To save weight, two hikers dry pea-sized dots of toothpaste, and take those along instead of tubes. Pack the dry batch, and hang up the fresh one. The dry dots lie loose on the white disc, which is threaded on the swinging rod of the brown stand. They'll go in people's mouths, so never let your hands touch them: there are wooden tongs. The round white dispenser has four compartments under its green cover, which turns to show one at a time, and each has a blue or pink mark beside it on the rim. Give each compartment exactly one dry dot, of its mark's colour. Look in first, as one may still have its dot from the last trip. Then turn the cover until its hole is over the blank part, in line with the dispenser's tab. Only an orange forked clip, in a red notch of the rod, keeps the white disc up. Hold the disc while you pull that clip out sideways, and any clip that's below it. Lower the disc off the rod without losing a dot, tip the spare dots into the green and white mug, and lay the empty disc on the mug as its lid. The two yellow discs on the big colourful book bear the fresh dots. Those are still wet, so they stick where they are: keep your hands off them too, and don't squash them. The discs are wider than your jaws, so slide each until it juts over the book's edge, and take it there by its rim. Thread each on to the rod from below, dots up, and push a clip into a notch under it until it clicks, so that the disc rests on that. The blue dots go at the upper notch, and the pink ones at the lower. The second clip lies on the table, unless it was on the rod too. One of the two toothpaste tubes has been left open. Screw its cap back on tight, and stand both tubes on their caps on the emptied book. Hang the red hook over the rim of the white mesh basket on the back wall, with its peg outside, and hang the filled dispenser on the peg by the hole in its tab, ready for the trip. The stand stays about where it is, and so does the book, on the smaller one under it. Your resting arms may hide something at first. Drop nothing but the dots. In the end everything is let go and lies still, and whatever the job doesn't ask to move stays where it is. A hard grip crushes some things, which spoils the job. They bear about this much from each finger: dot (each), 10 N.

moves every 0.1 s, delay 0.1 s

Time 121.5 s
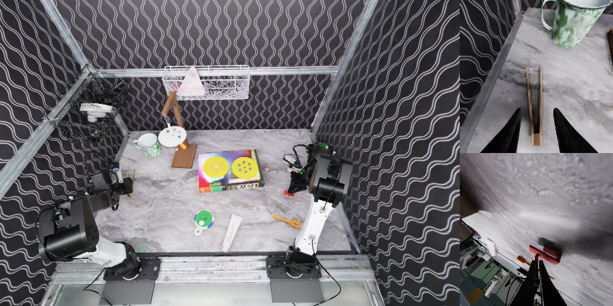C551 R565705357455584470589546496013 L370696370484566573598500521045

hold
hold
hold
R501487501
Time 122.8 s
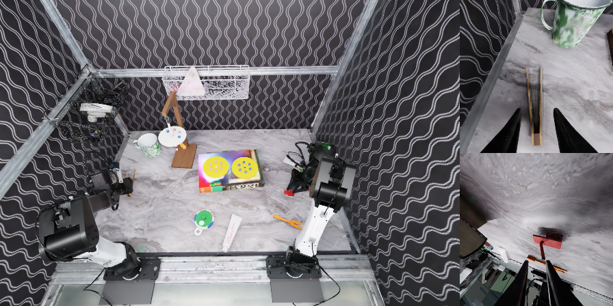C551 R565699356455586476588537469027 L370696370484566573598500521045

R504493508499529488500
R504494508499530488500
R505494508499530487513
R505494508499529486513
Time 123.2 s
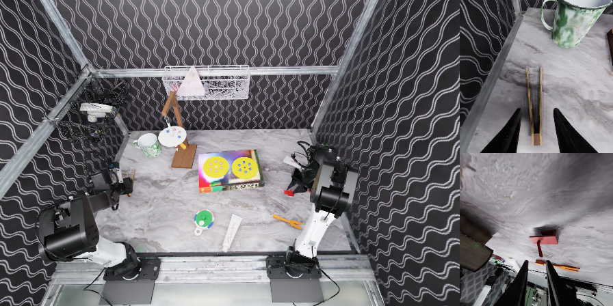C551 R564699356457589485578528445030 L370696370484566573598500521045

R505494509499528486507
R506494508499528486500
R507495508499529485500
R507494508499529485500
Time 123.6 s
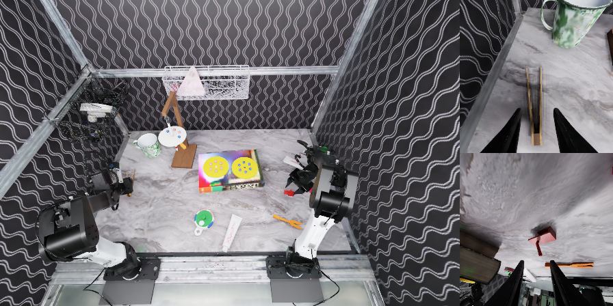C551 R564699357463592491564519425040 L370696370484566573598500521045

R507494508499529485500
R508494508499529485500
R509494507499530485500
R509494506499530485500
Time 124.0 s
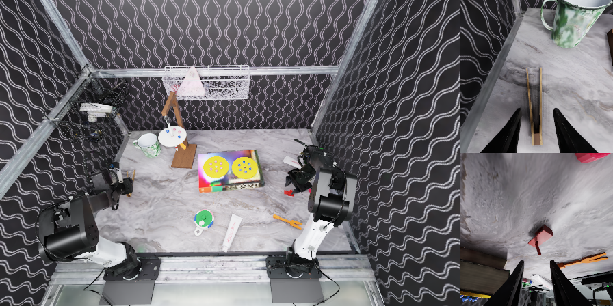C551 R563699357470595495544509411040 L370696370484566573598500521045

R509493506500530484500
R509493506500530484500
R509493506500530484500
R510493506500530484500
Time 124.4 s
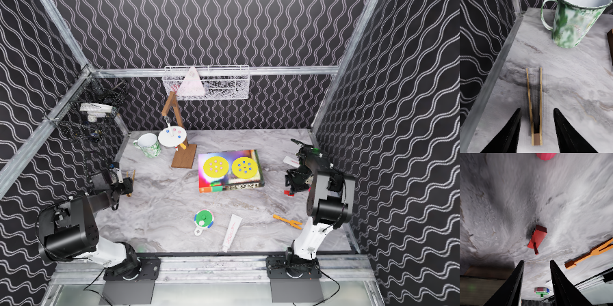C551 R562699358479598497520501402040 L370696370484566573598500521045

R510493505500530484500
R510492505500530484500
R510492505501523487500
R511491505502515490500
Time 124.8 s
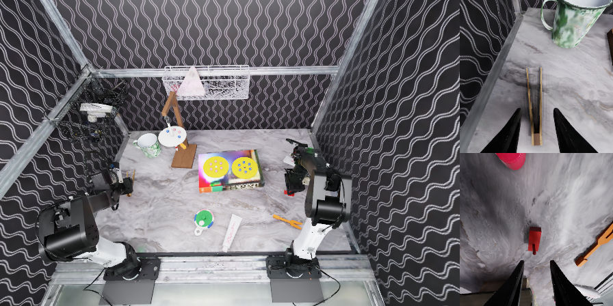C551 R562700358488599496495496400040 L370696370484566573598500521045

R511491505503509492500
R510491505503505493500
R509491505503503493500
R509491505503503493500
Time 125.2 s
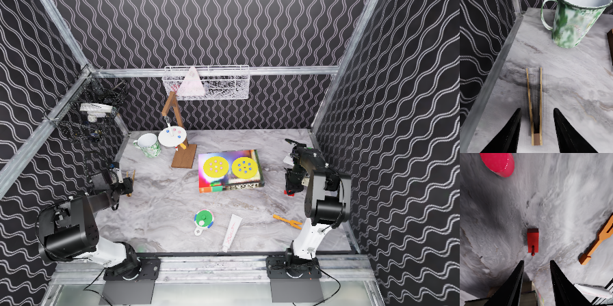C551 R562700358490599496486495401040 L370696370484566573598500521045

R507491505503502494500
R505491506504501496500
R502493505503500498500
R501497503
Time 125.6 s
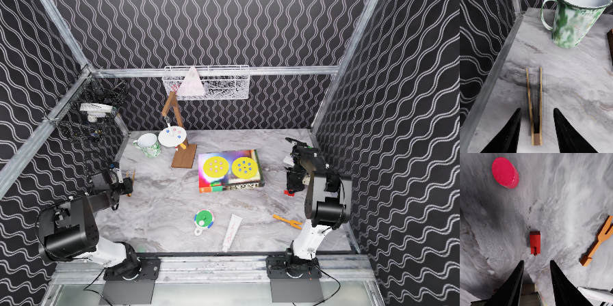C551 R564698359495600499484498401040 L370696370484566573598500521045

hold
hold
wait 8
R498512499500498500500
R498523498500497500500
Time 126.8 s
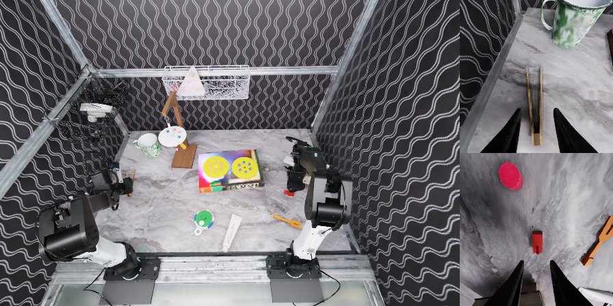C551 R565697360496600500484500401040 L370696370484566573598500521045

R498529497499497500500
R499531496498498500500
R500523498
R500515498
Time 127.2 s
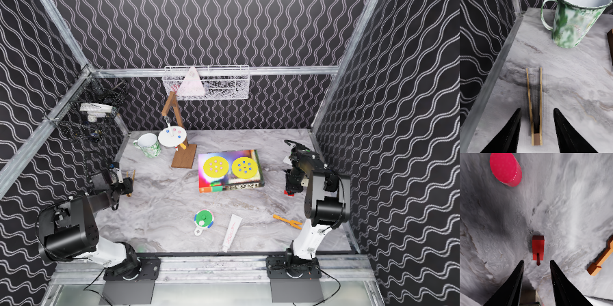C551 R564703360496600501485500401040 L370696370484566573598500521045

R499510497
R499509495
R499509493497499501500
R499509493496499501500
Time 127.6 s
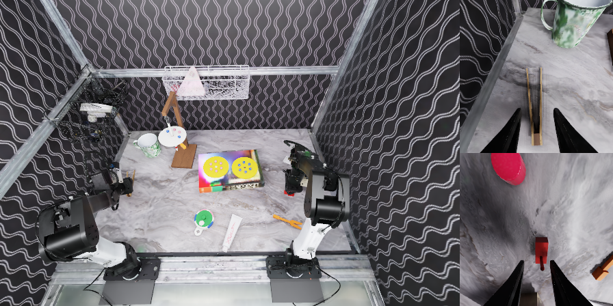C551 R564704361496600503486502401040 L370696370484566573598500521045

R499508493496499501500
R500505495
R500502496499500500492
R500500498499500500492
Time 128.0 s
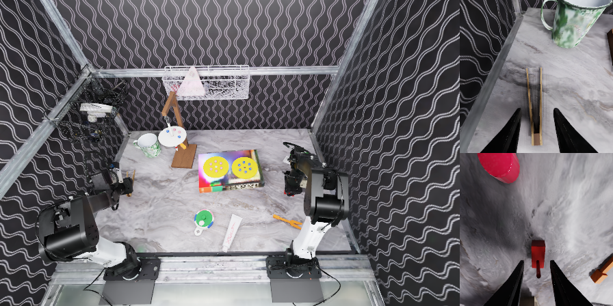C551 R564706359496600500487499401039 L370696370484566573598500521045

R500499499500500500484
R500498500500501500484
R500498500500501500484
R500498500500500500487
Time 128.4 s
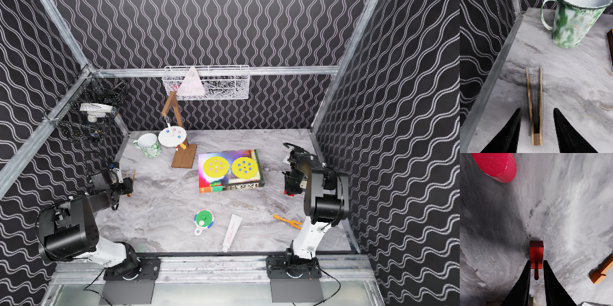C551 R564707359496600499487499401017 L370696370484566573598500521045

R500498500500501500490
R500498500500500500493
hold
hold
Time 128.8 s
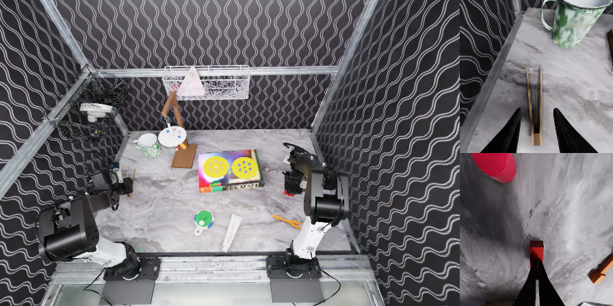C551 R564707359496600499487498401004 L370696370484566573598500521045

hold
R500484501
R500469501
R496459508505497497497
R493454512508494494497
R487457516511489490497
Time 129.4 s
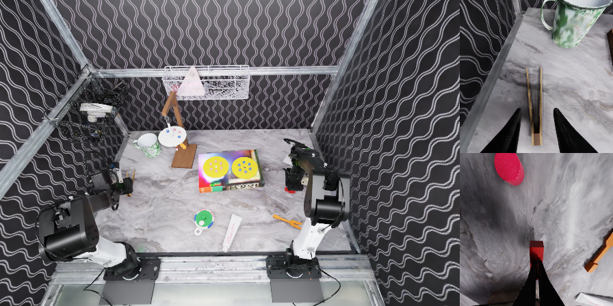C551 R563699360496600500488500401004 L370696370484566573598500521045

R485461521512486486497
R486463525514485484497
R487462528516484482497
R489459530518484482497
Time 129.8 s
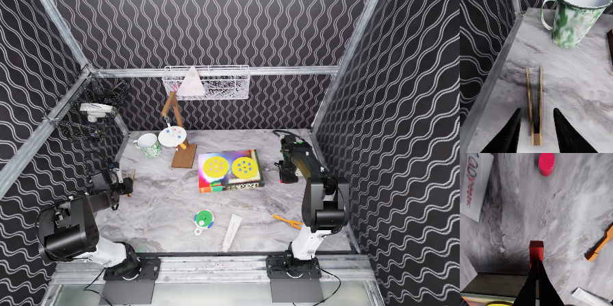C551 R555688366507599512506512401004 L370696370484566573598500521045

R489457533519484481497
R488455536520484481497
R488454537521485481497
R487453537522485482497
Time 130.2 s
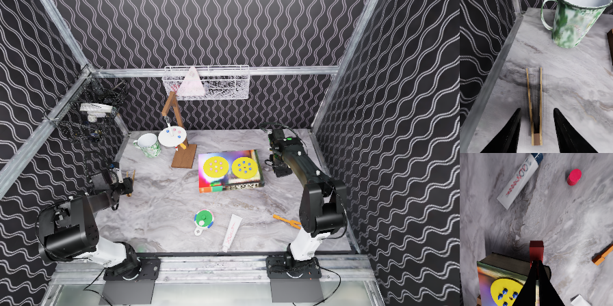C551 R550680372517595525524521405004 L370696370484566573598500521045

R487451538522485482497
R485448539523484482497
R484445540523484482497
R483445539523484482497
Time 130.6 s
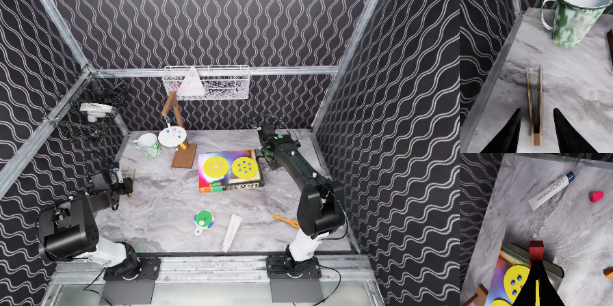C551 R544670380525587543544530415004 L370696370484566573598500521045

R482444539523485482497
R481444539523485482497
R479444539523485482497
R477445540523485482497
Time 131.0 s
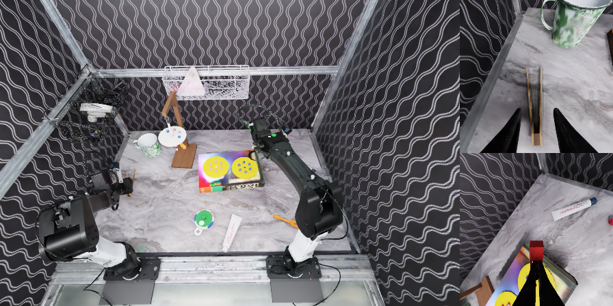C551 R537658389527574561563534430004 L370696370484566573598500521045

R476446540523485481497
R474446541523485481497
R473446541522485481497
R472443540523485482497
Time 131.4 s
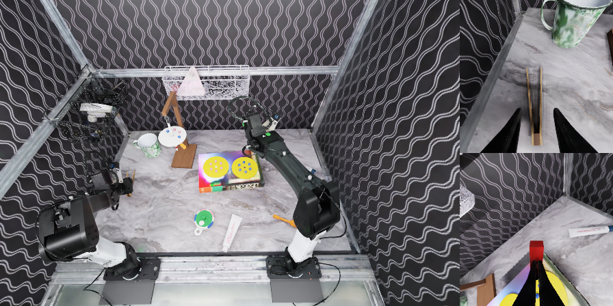C551 R529646397526559577580532448004 L370696370484566573598500521045

R471441539523485483497
R471440537524485483497
R470440536524485483497
R468441535524485483497
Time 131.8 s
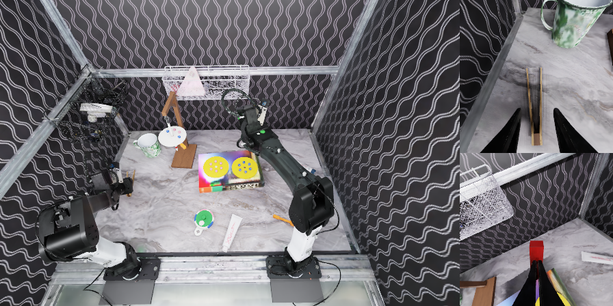C551 R522635407521542588592523467004 L370696370484566573598500521045

R467440534524484484497
R465441532524483484497
R466441530524482484497
R469446531522484486497
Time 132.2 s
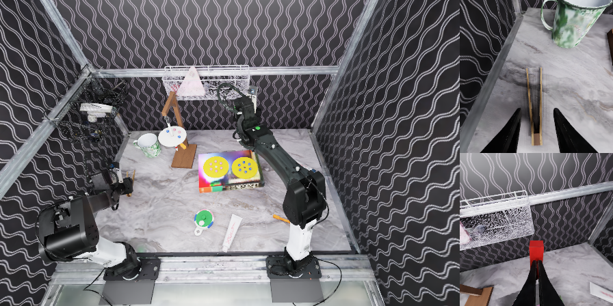C551 R514624417513525596598510484004 L370696370484566573598500521045

R472450532521485488497
R481462529517490493497
R488473523513493496497
R496480519510496499497
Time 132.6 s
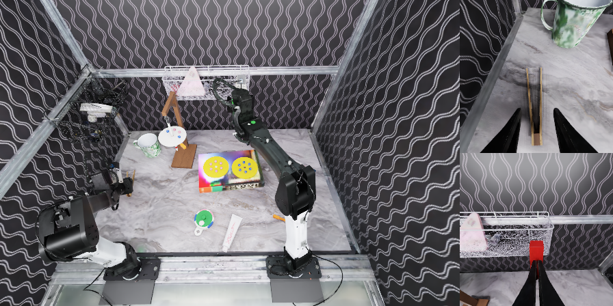C551 R505615425502512599600499498004 L370696370484566573598500521045

R500481516509498501497
R501481515508499502497
R500483513507499502497
R500486513507499502497
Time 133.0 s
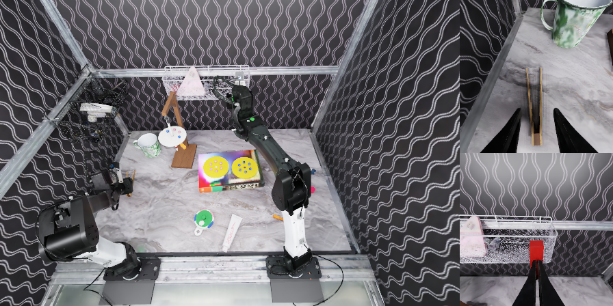C551 R505613429501509600600498500004 L370696370484566573598500521045

R501490513506499501497
R502492511505499501497
R502492508505499501497
R501491505505499502497
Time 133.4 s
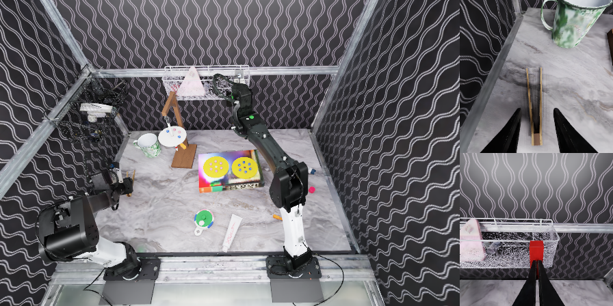C551 R505613432501508600600498500004 L370696370484566573598500521045

R501489505505499502497
R501489505505499502497
R501489505506499502497
R501491504505499502497
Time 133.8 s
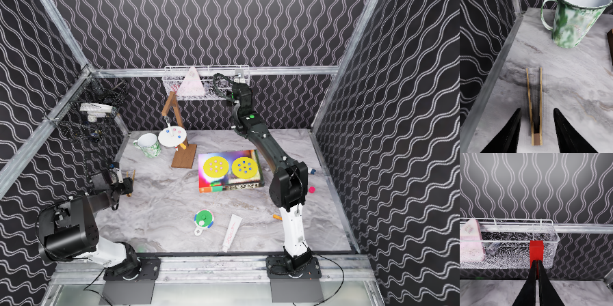C551 R505612432500508600600498500004 L370696370484566573598500521045

R501492503504499501497
R499494501503499501497
R499495500
R499496500
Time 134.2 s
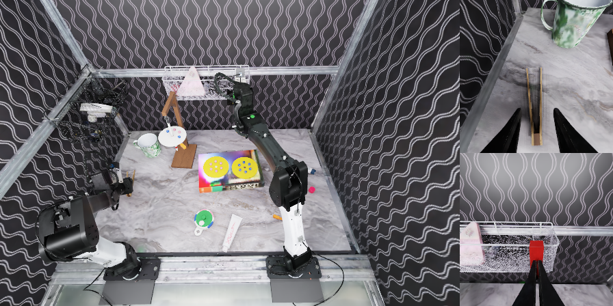C551 R505611433499505600600499501004 L370696370484566573598500521045

R500498499
hold
hold
hold
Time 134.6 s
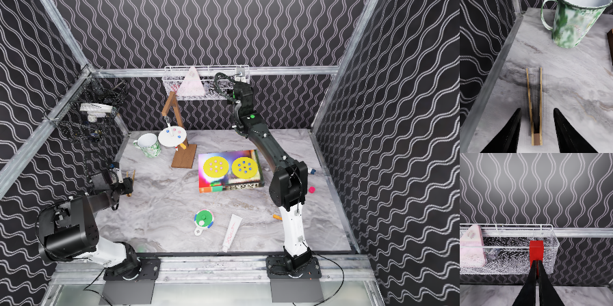C551 R505610433499504600600499501004 L370696370484566573598500521045

hold
R500501505
R500501511
R501501516
R502506519497501498497
R502510519496501498497
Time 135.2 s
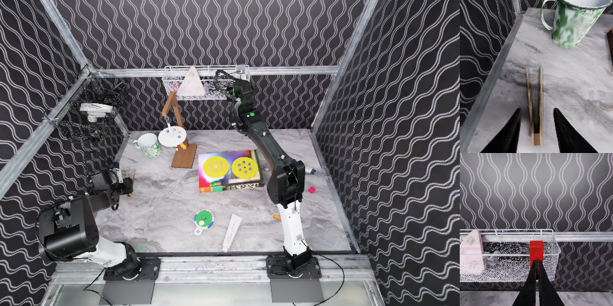C551 R505607436499500600600501501004 L370696370484566573598500521045

R500511519495501497497
R499513512495500497497
R499514507494500497497
R500515502494500498497
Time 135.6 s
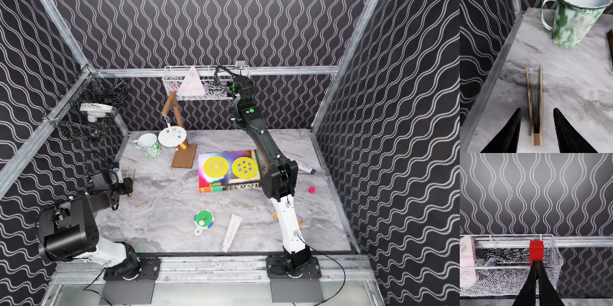C551 R505607442500500600600500500004 L370696370484566573598500521045

R500511501496500498497
R500510501496500499497
R500510502496500499497
R500514501497500499497
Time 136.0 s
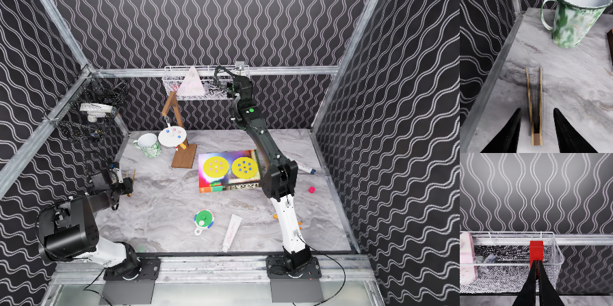C551 R505608442500502600600499500004 L370696370484566573598500521045

R500517501
R501514500
R503506497
R503503497
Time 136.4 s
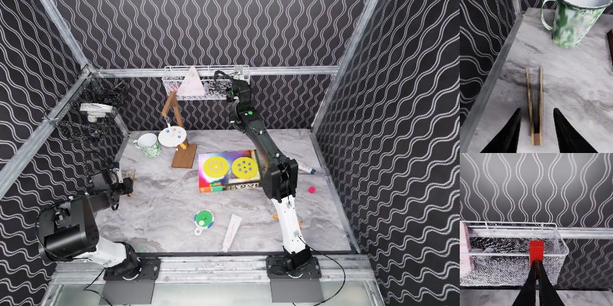C551 R504614442500505600600498500004 L370696370484566573598500521045

R503505496
R503500496
R503499496
R503500496
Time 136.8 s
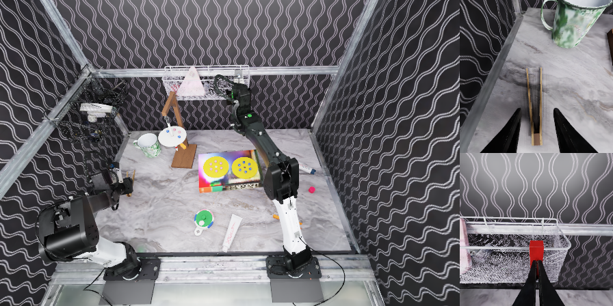C551 R504618442500505600600498500004 L370696370484566573598500521045

R503503495
R503505495
R503505495
R502504496
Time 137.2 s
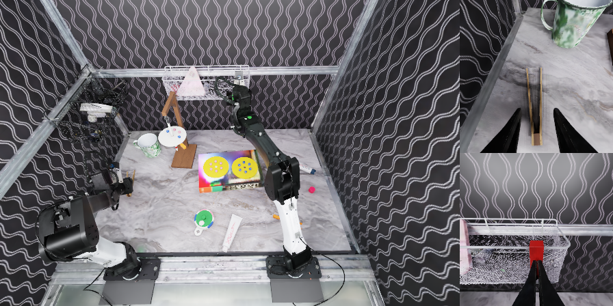C551 R504618442500502600600499501004 L370696370484566573598500521045

R502504496497500499497
R503504496497501499497
R503504496497501499497
R502504496497500499497
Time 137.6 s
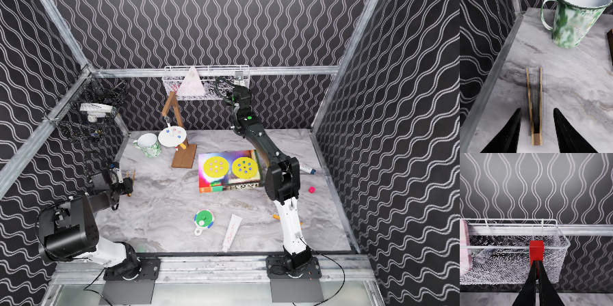C551 R504618442499501600600499501004 L370696370484566573598500521045

R502504497497500499497
R502504498497500499497
R501504499
R501504500
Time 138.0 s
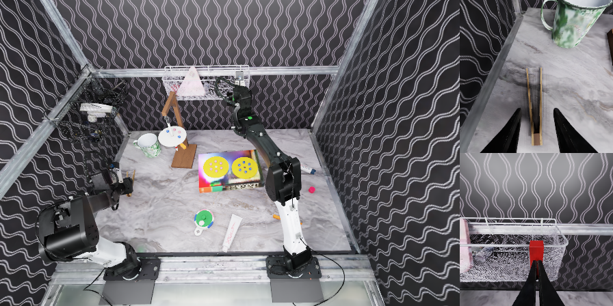C551 R505618441499503600600499501004 L370696370484566573598500521045

R500504500
R500504500
R500504500
R500504500
R500504500
R500504500
R500504500
R500503500
R500503500
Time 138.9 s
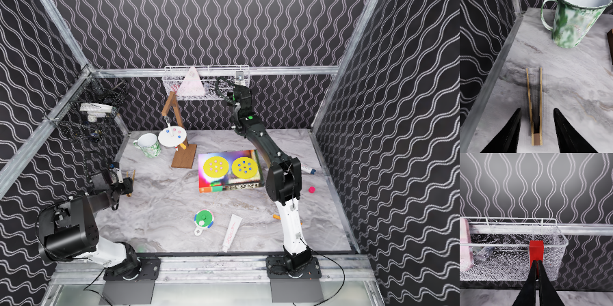C551 R505618441499503600600499501004 L370696370484566573598500521045

R500503500
R500502500
R500503500
R500502500
R500502500
R500502500
R500502500
R500502500
R500501500499501500504
R501500500
R501500500499501500527
R501500500499501500527
R500495500502501501517
R500483500507500503500
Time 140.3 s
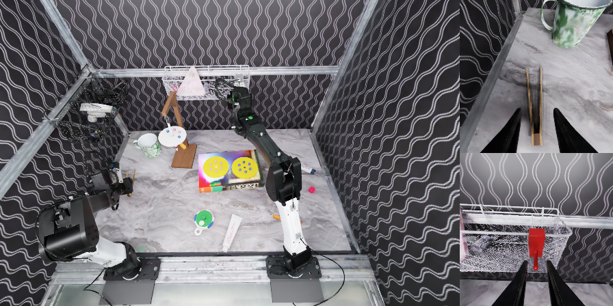C551 R505623441499511599600495501030 L370696370484566573598500521045

R500479500508500504500
R500480500508500504500
R499482485508500503500
R499486470507500503500
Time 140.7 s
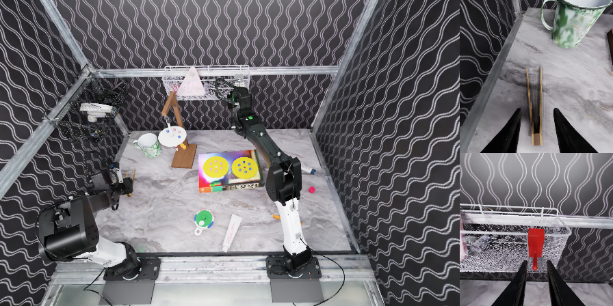C551 R505622441500510600600496501030 L370696370484566573598500521045

R501489463505500502500
R496480458506497500506
R492475455507494499506
R487484459504489493500
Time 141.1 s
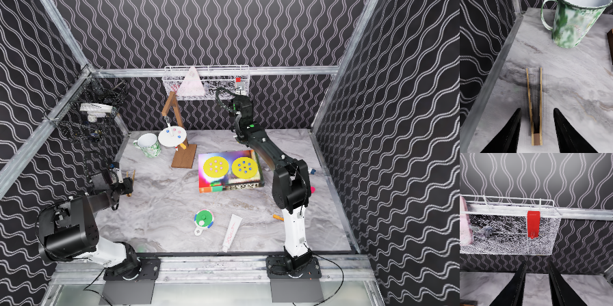C551 R506626431500511599600495501034 L370696370484566573598500521045

R483493466501485488500
R479500472500482484514
R475508472498479482514
R472513471497478480507
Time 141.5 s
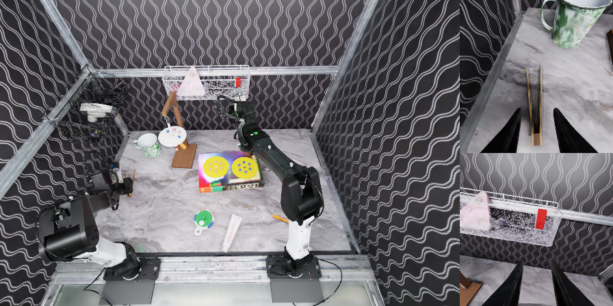C551 R505626421491513599598485511046 L370696370484566573598500521045

R471513469496477480500
R471513467496476479500
R472516466496476479500
R473519465495476479514
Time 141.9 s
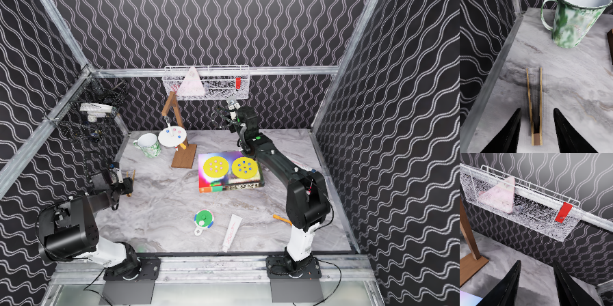C551 R499631412474521594589466532049 L370696370484566573598500521045

R473522465495476479514
R474523464494476478507
R475524463494476478500
R476525462495476479500
